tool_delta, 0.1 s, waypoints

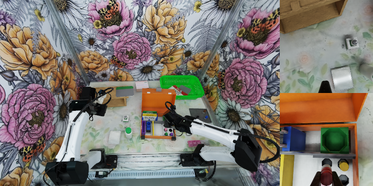R 207 781 392, -8 84 54, 99 12 -3, 17. L -235 646 402, 11 88 46, 97 0 -23, 0. Camera 881, 0 76 65, 100 0 0

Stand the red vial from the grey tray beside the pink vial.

R498499507500505503483 L500500501500500500501
